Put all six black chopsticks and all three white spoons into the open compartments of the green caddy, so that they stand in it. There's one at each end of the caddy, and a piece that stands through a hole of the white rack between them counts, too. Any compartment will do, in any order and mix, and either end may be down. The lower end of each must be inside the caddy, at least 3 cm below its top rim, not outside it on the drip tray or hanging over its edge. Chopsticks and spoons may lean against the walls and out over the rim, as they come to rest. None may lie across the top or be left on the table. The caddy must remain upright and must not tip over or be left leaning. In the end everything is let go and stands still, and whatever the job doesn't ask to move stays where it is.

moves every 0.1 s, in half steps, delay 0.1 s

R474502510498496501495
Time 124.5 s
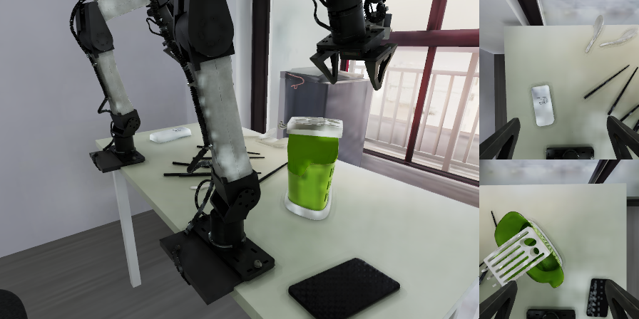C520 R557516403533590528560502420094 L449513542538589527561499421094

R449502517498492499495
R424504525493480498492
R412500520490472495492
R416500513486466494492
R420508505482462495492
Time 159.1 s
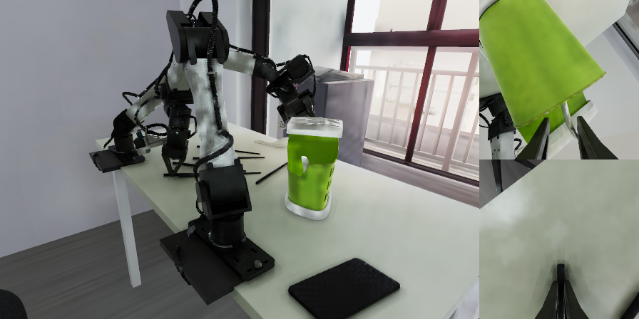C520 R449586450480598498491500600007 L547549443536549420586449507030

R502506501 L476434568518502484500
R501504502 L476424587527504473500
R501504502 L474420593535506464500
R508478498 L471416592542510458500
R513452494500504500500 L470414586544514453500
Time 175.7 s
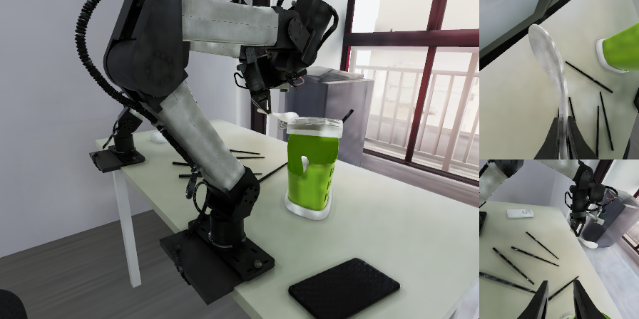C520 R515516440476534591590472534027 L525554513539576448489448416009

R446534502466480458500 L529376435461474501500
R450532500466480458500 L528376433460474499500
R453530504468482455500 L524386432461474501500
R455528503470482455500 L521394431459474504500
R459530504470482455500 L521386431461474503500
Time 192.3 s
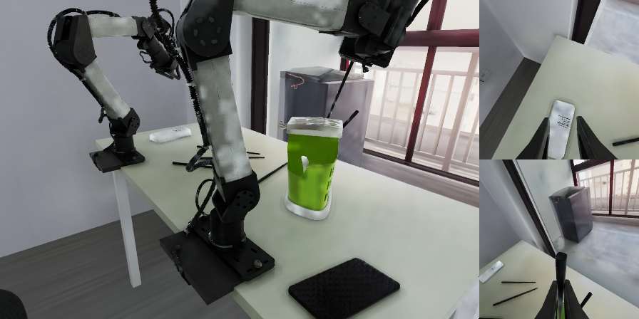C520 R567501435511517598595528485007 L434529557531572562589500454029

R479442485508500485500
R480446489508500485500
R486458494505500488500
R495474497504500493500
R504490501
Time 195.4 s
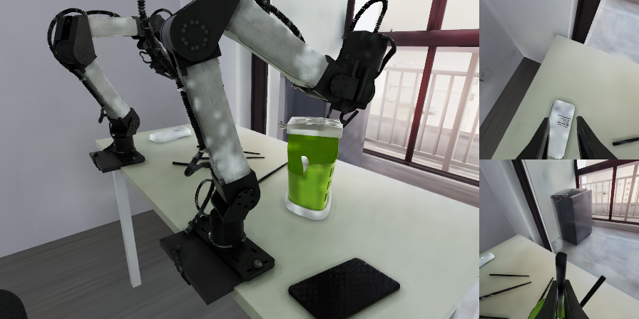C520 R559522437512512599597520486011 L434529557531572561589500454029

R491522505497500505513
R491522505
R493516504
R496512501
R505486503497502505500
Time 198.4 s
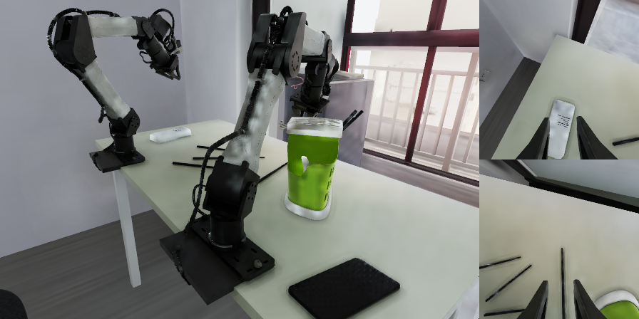C520 R548559482496594533579524443027 L434529557531572561589500454029

R468560470458498498500
R478552467464498498500
R483544465466500498500
R481542466468498497500
R478544469470498498500
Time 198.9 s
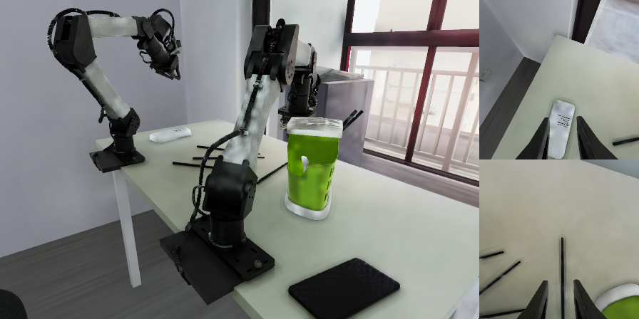C520 R542568480499599515581510442027 L434529557531572561589500454029

R481536472475498501500
R486534469478500502500
R490536466476500503500
R489540462476500503500
R484544459475500506500
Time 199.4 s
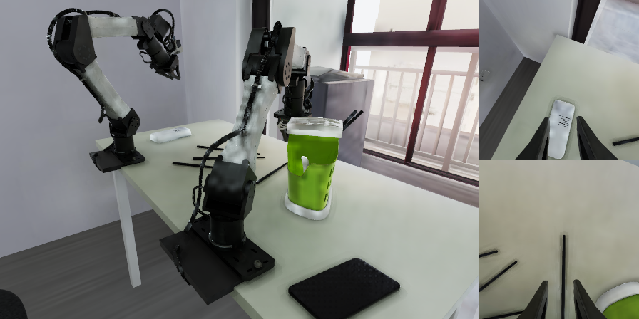C520 R540571480502599510582504443027 L434529557531572561589500454029

R481546458475500506500
R485540463478500504500
R488534468480500504500
R494526473482500503500
R496520478487502504500
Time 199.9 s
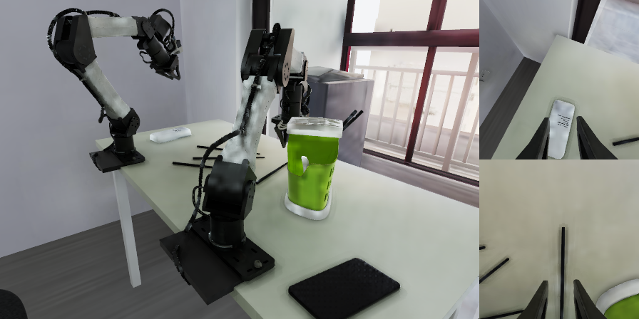C520 R538574477501600505583502444027 L434529557531572561589500454029

R496520478487502504500
R496520478487502504500
R496520478487500504500
R496516480489500503500
R495508485492500502500
R498500492
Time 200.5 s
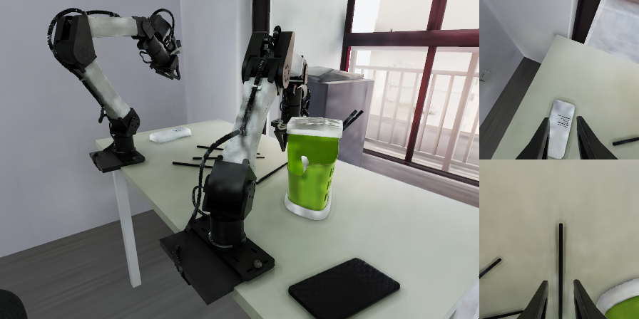C520 R537577475500600500582500443027 L434529557531572561589500454029

R501496496
hold
hold
hold
hold
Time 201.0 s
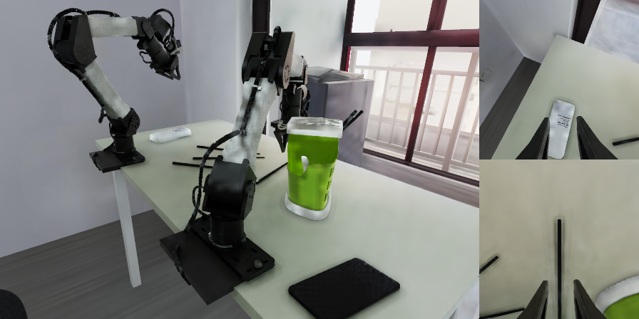C520 R537577474499600499582500443027 L434529557531572561589500454029

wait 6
R499508504
R499520504
R501538504
R504552505502502499500
R505554511
R507550515
R505542517
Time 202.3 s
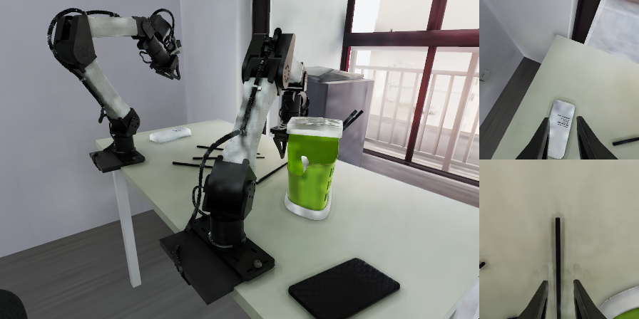C520 R536582473499600497582500443027 L434529557531572561589500454029

R504536513
R503530511
R503526510
R502524508
R502524506
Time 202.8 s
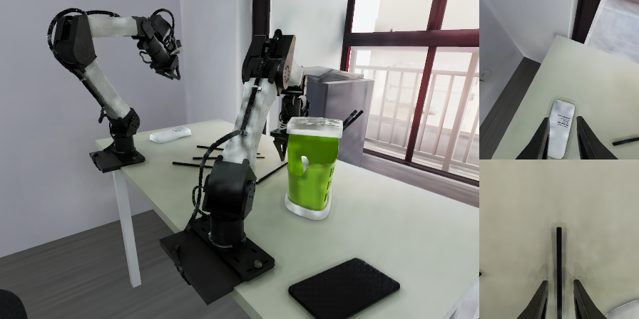C520 R537584474499600499582500443027 L434529557531572561589500454029

R501524504500502500495
R501524504498502501495
R501520504498502501492
R501512504500502500492
R503508503500500500492
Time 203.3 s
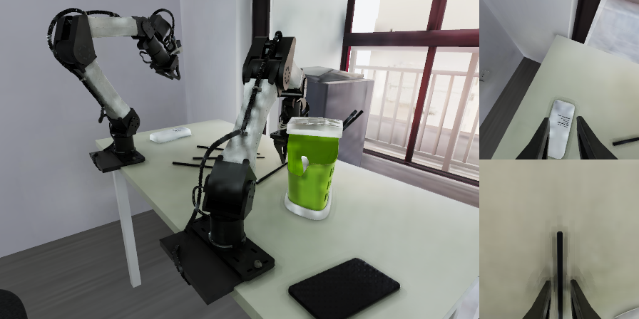C520 R537586474499600499582500443019 L434529557531572561589500454029

R502508501500500500493
R501508502500500500494
R500508500500500500495
R500508500498500501495
R499508498498500501495
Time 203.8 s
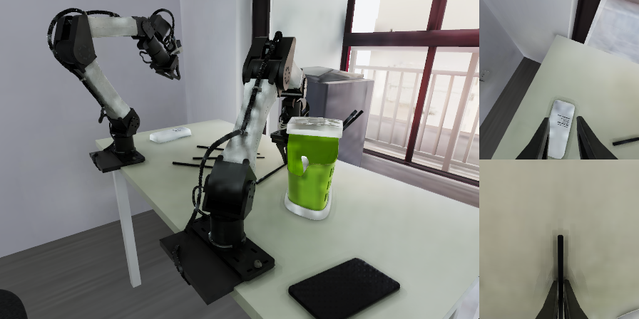C520 R537586475500600500582500443005 L434529557531572561589500454029

R499506496
R499506498
R499506498
R499506498498500501506
R499480498 L517502487500502500500
R499454498 L534502473501504502500
R501426498 L547504461497508505500
R503400495501502498500 L542504458497508509500
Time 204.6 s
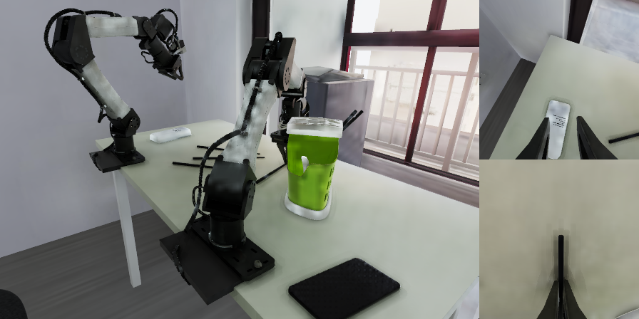C520 R537586475500600499582500443005 L439529554534573560586501449029

R504384493506504492500 L536506460494510514500
R502380485507508489500 L535504462494514516500
R504366484514512483500 L537504462495518518500
R510340491524516476500 L536506460494520521500
R510350497527512477500 L520504475496512516500
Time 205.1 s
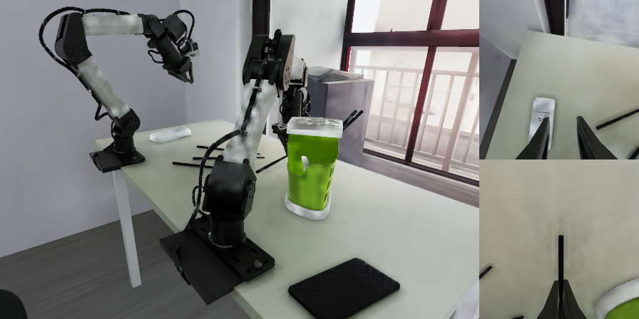C520 R539577475503600498580497440005 L450531545537578551577505436029

R509350495528514475500 L520506475497514518500
R508362491527516473500 L523508472498518520500
R509364489528518469500 L537510462496526522500
R514356490531520466500 L540514459495528525500
R520348492537520464500 L536516460495530525500
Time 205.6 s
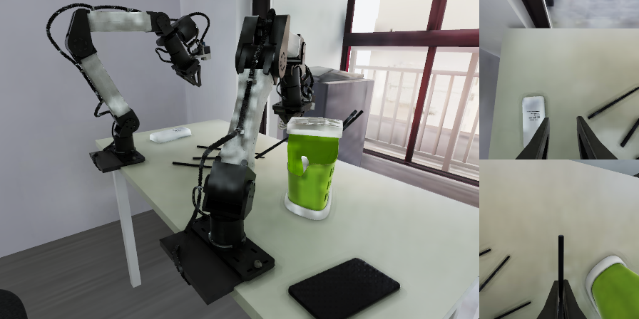C520 R541560474517598508573493432005 L459533537536583541565509425029

R525346494540522461500 L536518460495530525500
R528350489540522461500 L536520460495532525500
R531352491539522461500 L537522457495534525500
R532352488539522461500 L537524457493534525500
R535350485540522461500 L537526457493534525500
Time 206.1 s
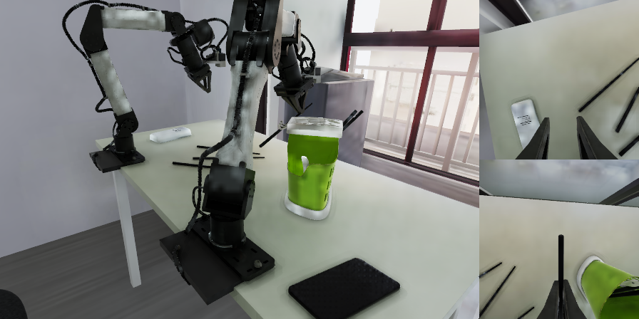C520 R545543473537591518563490423005 L469537529532590531547513413029

R537344483542522460500 L537530456491536526500
R537340478544522460500 L536532454491536526500
R538342474544522458500 L534534454491538526500
R541346469544524458500 L534536452491538526500
R543350464544524458500 L532538455489538526500
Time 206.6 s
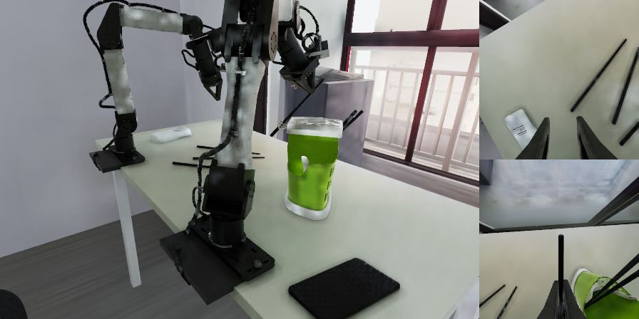C520 R552527471556579526551492415005 L479543522525594521525515404029

R546350459544524458500 L530540455489538526500
R548350452544524458500 L529542456487538527500
R550348445546524457500 L526546455487538527500
R542368452540520465500 L511532466489528520500
R542372444540520465500 L509534466490528522500
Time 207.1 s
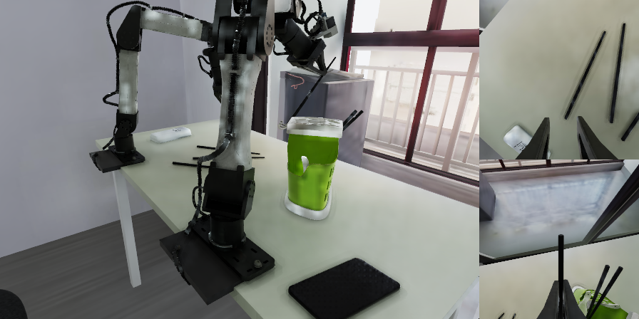C520 R559514467572563529540496409005 L488551515517598512502512401029

R542372437541520463500 L511536466490530524500
R540376419540522461500 L520548463489536526500
R541370406543522456500 L519560459488538529500
R526378425539516461500 L501544468489528524500
R516388422540516461500 L500542471490524522500
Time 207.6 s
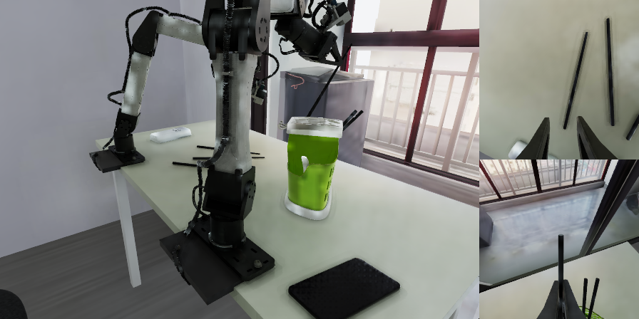C520 R566508457583549527530502405005 L495559509508599506483508402029

R513398417540518461500 L500542471491522519500
R507412427534514467500 L499536475493518517500
R504410424534514469500 L497544476493514517500
R497410428534512469500 L496542480493510512500
R492424423531510472500 L501542483493508511500
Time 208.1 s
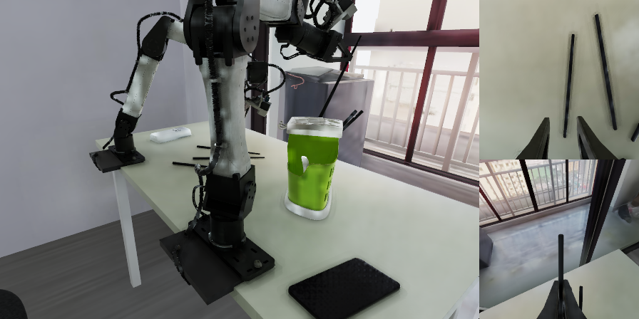C520 R568505447590535525524509403005 L497566506502600503473504404029

R494422437526510475500 L500534485494506508500
R494422445525508478500 L496534487494506508500
R491428450523506480500 L495532489496504507500
R488438447520504484500 L490534488494504508500
R488436447520504484500 L486540489495504510500
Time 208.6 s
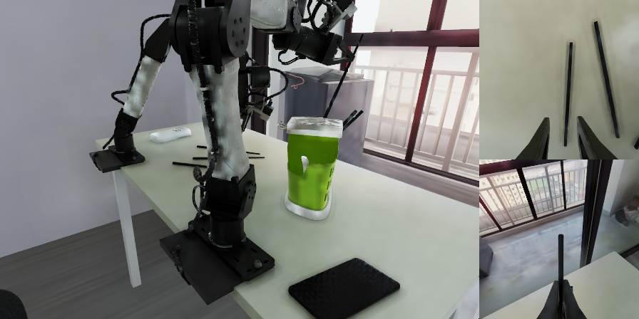C520 R567505440593529524522512403005 L500570505503600503472504404029

R489434451520504484500 L482542489495504512500
R490436453518504484500 L482540489495504512500
R490440453518504484500 L482540489495504512500
R491442455519504486500 L480538489495502512500
R492440459519504486500 L480534489495502512500
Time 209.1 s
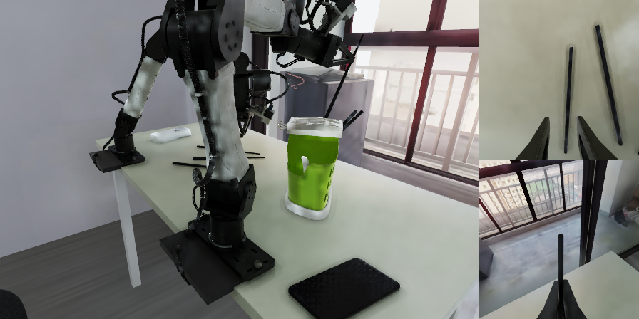C520 R566505437593528524521513403005 L501573504504600503471504404029

R492436467519504486500 L478528490496502514500
R493436471517504487500 L479526492495502512500
R493438471517504487500 L479524492496502514500
R493438471517504487500 L479524492495502512500
R493438471517504487500 L479520492495502512500
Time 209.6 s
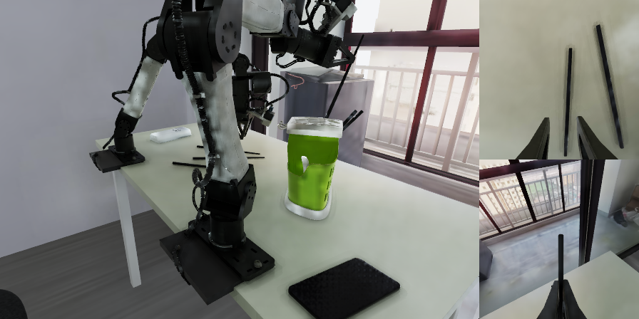C520 R566505436593527524521514403005 L500574504503600503471503404029

R494444473515502487500 L481514493497502509500
R496458480512502490500 L486504496498502507500
R499480490505502496500 L489502497
L489500499
R501508504 L494500500
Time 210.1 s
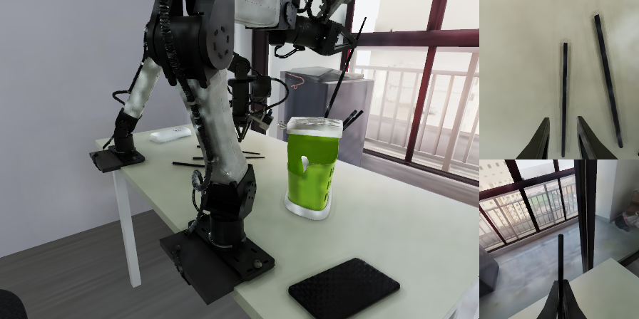C520 R565496432595519524520520404005 L499576503499600501470501405029

R501506504
R501506504
R501506504
R501506504
R501506504
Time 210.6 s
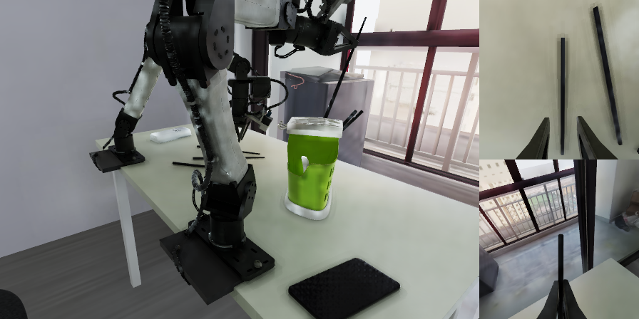C520 R565496432595519524520520404005 L498577503497600501470500405029

R501504504
hold
hold
R500494500
R500494500
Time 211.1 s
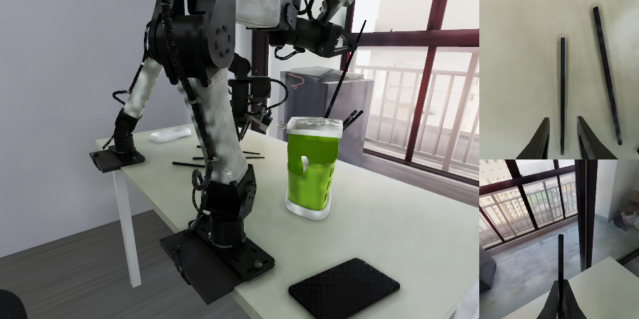C520 R565498432595520524520518404005 L498577503497600501470500405029

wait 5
R495522506 L506508498
R490544509 L508520498
R485574513 L508532498
R483594513 L510540497
R479590515 L510544497
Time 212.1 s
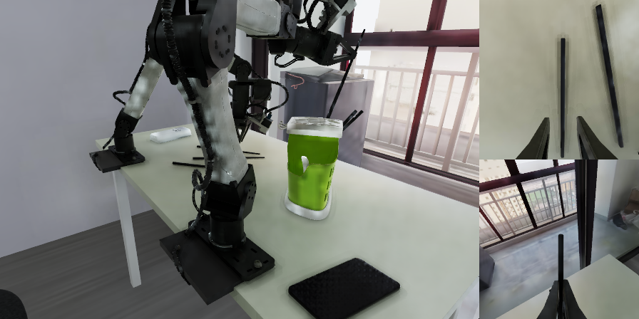C520 R565505433595522523520517403005 L498579503497600501470500405029

R477578515509500495500 L503546497
R479576515510502493500 L501544498
R481566514510502493500 L501538498
R485560513509502495500 L504530499
R485556513509502495500 L503524497
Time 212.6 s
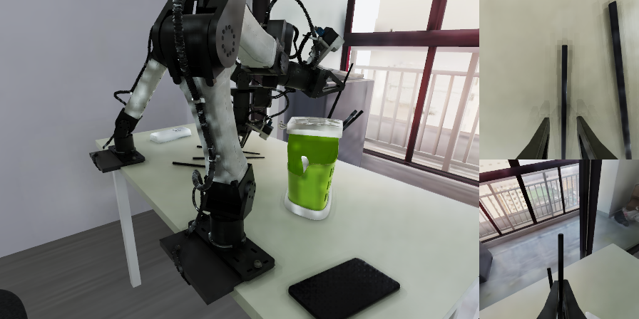C520 R561521435595522524521516403005 L498584503497600501470500405029

R487546506507504496500 L501520498
R489534503505502496500 L499518496
R492518500505502496500 L497516497
R492510500506502498500 L495516497
R491514498502502499521 L495516497500500500495
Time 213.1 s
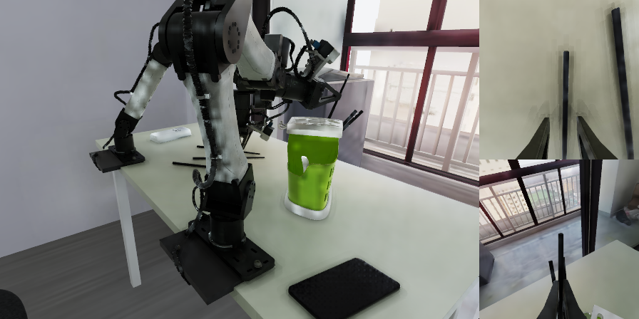C520 R561526437595520524520518404005 L499585503498600501469500405029

R491518498500502500521 L495516497500500500495
R491518498500500500513 L498512499500500500492
R493518498 L502506499499500498492
R496514499 L501504498499500498492
R498504501 L500506500500500500492
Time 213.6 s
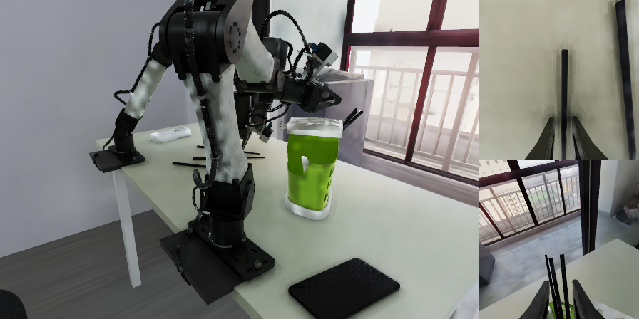C520 R560528436595520524520519404025 L499587503498600501469500405018

L498504499500500500493
L496504499500500500494
L496504501501500502495
L496504501501500502495
L494504502501500502495
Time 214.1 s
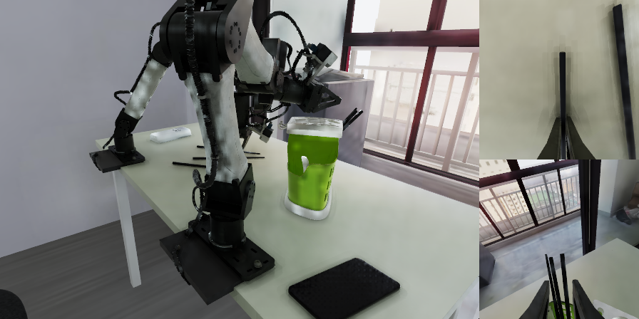C520 R559528437595520524520519404025 L499587502499600501469500405006

L496504501501500502495
L496504501501500502495
R499488498 L496478499501500502506
R497474497 L498452499
R496460493 L502424493
R493446490 L507398489499500498500
R492430481 L516380485497500490500
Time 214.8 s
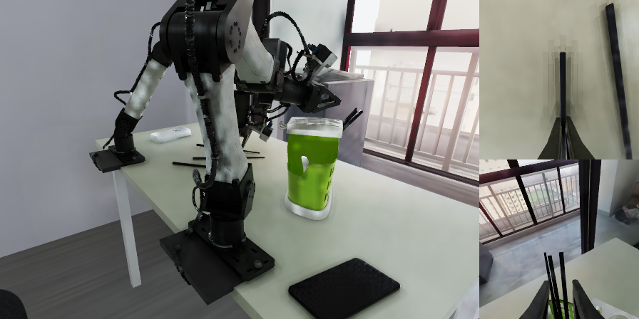C520 R559528436595521523520517404025 L500583502498600501468500405005

R493424475502500499500 L511376482495500489500
R496432466499500504500 L510370476490502482500
R499440461496500507500 L512360471488504474500
R499452456493498512500 L517356466486506467500
R502462451492496515500 L525354463485506463500
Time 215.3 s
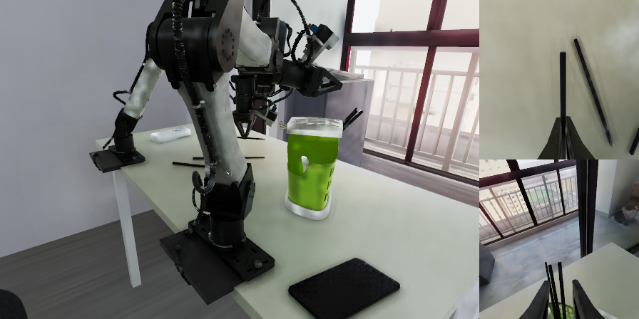C520 R558518433595522523520518404025 L503571498504600497467498406005

R502470449491496517500 L530360460484508461500
R500476450489494520500 L531364457484510459500
R500480450490492522500 L532364453483510457500
R499484448492492521500 L536362452482510455500
R498488446492492521500 L541358450481510451500
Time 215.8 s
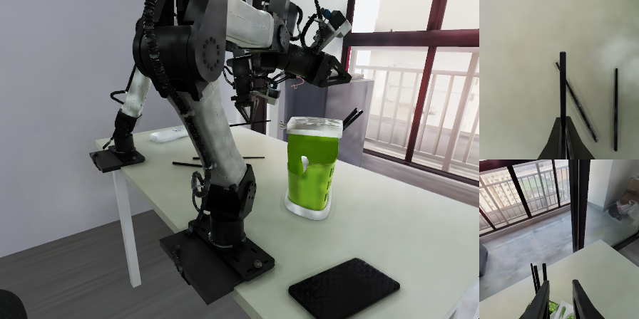C520 R560514424593532520517514402025 L508557491519597488463495407005

R495488449492490521500 L548356450481510449500
R496488451493490519500 L552356449480510448500
R496490451493488519500 L553354447481510445500
R494492452491488519500 L552354445481510445500
R494490452491488519500 L554350442479508444500
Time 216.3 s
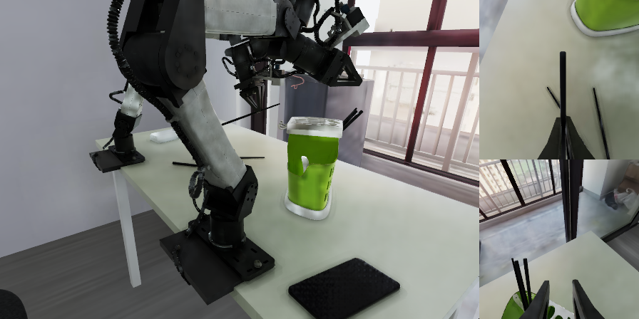C520 R562515414588543518515511402025 L515545482534591477456494411005

R489486470495488512500 L542366460484504453500
R489488470495486512500 L542364460483504451500
R490490467495486512500 L543358456483504449500
R495490456494488514500 L550348445479506444500
R491484471497488509500 L541356456483506449500
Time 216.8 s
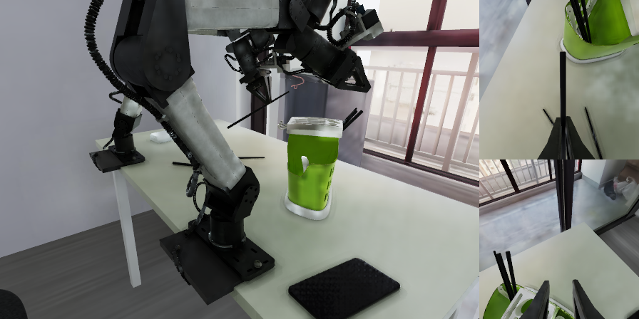C520 R564518406583553516515507401025 L522537474546583468451494413005

R488482474497486509500 L541352456482506447500
R488486472497486509500 L545350455482504447500
R490482474498490507500 L535360464484504453500
R490486474498488509500 L541356454483506449500
R490488474497486509500 L544358451480506448500
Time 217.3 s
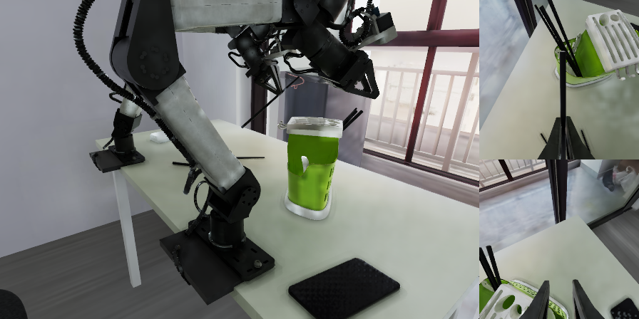C520 R565520399578560515515504401025 L528529466557572461447496415005

R495492464495488512500 L552356443479506444500
R491488478497488509500 L541368456481506451500
R492494481497486509500 L544368453481506451500
R494500481497486511500 L550372452479506450500
R498508471496488514500 L561376440478506446500
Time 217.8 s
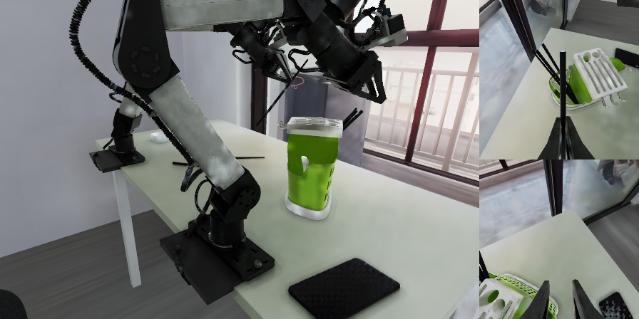C520 R566522392574566513516502401025 L535519457567559454444499417005

R498510471496488514500 L565384430478508446500
R497510476497486509500 L567390430476508449500
R498512480498486507500 L565386432476508447500
R495506491501486504500 L548388457480506454500
R493510498501488504500 L542390460483504457500
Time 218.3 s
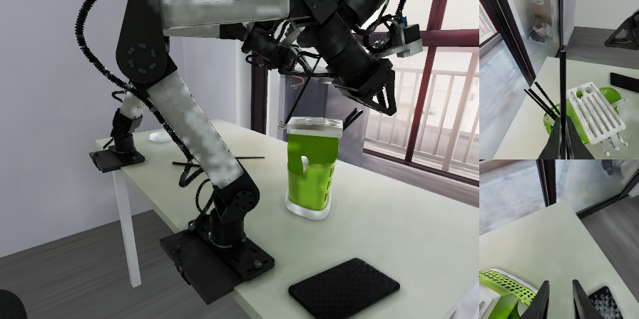C520 R567525384570571510516499401025 L546514443573540445439502421005

R493512504503488503500 L539392461484502461500
R495512504502490501500 L538398459485502463500
R495504504504492499500 L526412469487502470500
R497498505503492497500 L523422479490500474500
R499492504505492494500 L523424485491498476500
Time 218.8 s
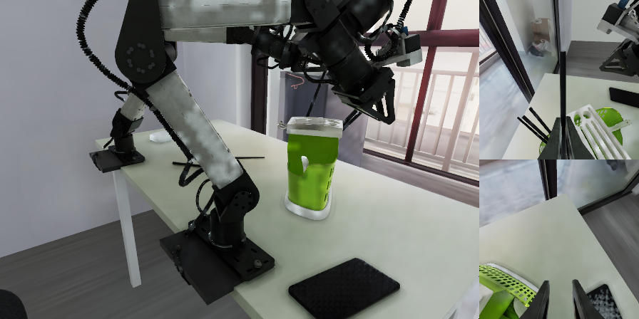C520 R566529384567574511518499402025 L551510437575532441437504422005

R499490504505494494500 L521422487491498476500
R499490504505494494500 L519426486491496478500
R499488504505494494500 L517428487492496480500
R499488504505494494500 L518428490492496480500
R499488504505494494500 L517430493492496480500
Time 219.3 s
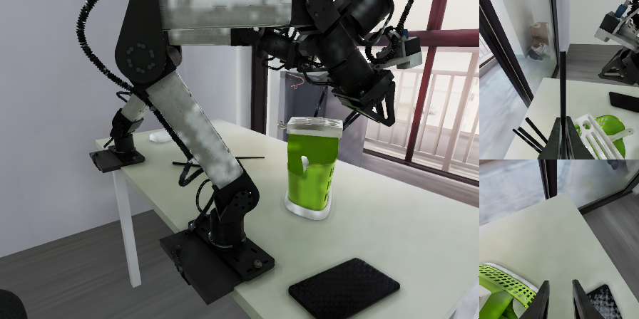C520 R567530384567574511518498402025 L554509433575529440436505423005

R499488504505494494500 L515438495492494481500
R497490503505494494500 L510440499493494483500
R497490503503496495500 L509438502493494483500
R497492503 L506434505493494483500
R501496502 L507432508495494483500
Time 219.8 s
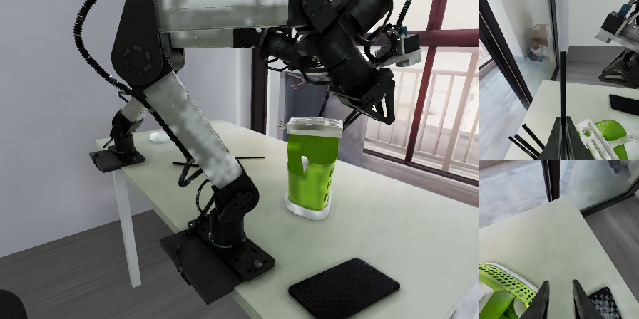C520 R566529384568572514520500402025 L556509430574528439436505424005

L505432509495494483500
L505436509495494483500
L502448508494496487500
L502462506495496491500
L499466504497498490500
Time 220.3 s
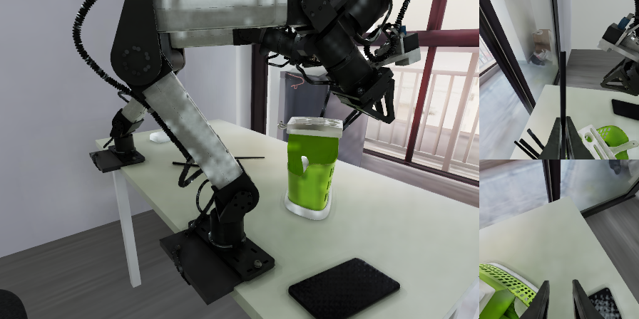C520 R566528384568572514521500402025 L557505431577524440437507422005

L499474504498498492500
L499484502
L498488501
L496492501
L496492501
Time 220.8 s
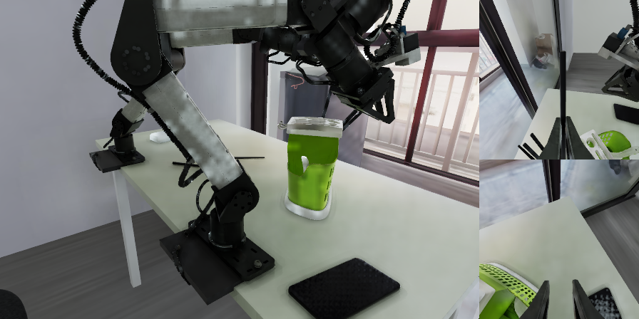C520 R566528384568572514521500402025 L557502431578521441438508422005

L496494501
L496494501
L496494501
L496496501
L496494501
L496496501
L496496501
L496496501
L496496501
L496496501
L496496501
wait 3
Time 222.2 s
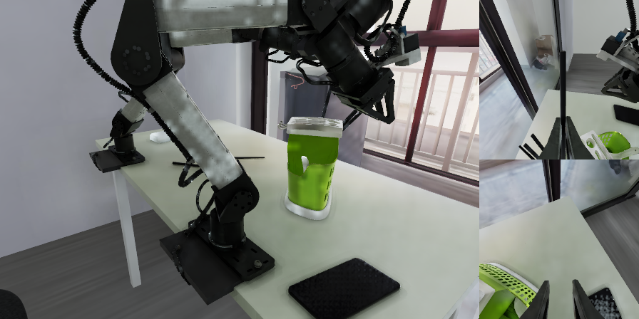C520 R566529384568572514521500402025 L557501431578520441439508422005

L502506499
L502504499
L502504499
L502504499
L497528503
L494552508
L489574512
L491568511
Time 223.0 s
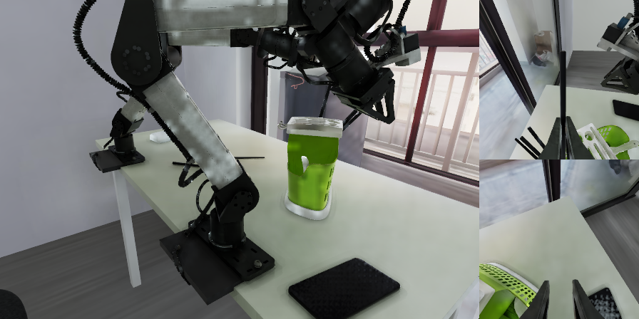C520 R566529384568572514521500402025 L555509432577524441438506422005

L491558513497500489500
L497520509495500485500
L496516514495500485500
L496518516495500483500
L493532519496500487500
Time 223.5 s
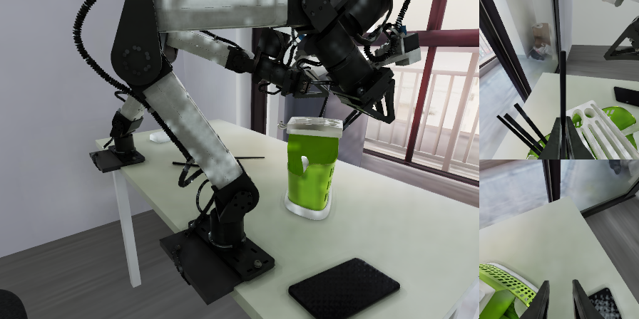C520 R566528384568572514521500402025 L552525433577526441438506422005

L496540520497502489500
L497538518497502490500
L500518515497502489500
L500504508497502490500
L502494506497502490500
